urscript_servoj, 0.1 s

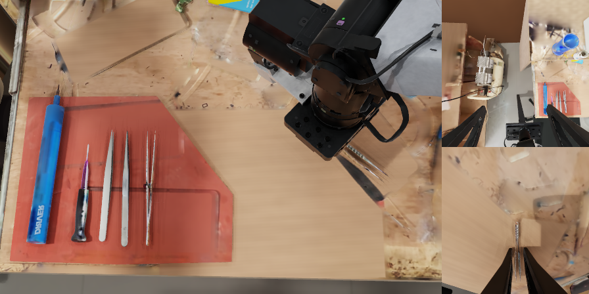R joints 55 123 90 -56 1 8, 238 -70 13, 2 0 -100, 73 -69 2, 20. L joints 12 76 97 -83 6 11, 273 442 306, 48 0 -88, -1 -100 0, 95. Camera 0 8 702, 30 7 -95, 2 -100 -7
servoj([0.9546, 2.1521, 1.5769, -0.9797, 0.0226, 0.1371]) # right
rq_move(201) # right
servoj([0.2153, 1.3236, 1.6882, -1.4502, 0.1081, 0.1999]) # left
rq_move(0) # left

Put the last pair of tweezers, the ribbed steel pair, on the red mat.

servoj([0.9556, 2.1502, 1.5663, -0.9713, 0.0214, 0.1382]) # right
rq_move(213) # right
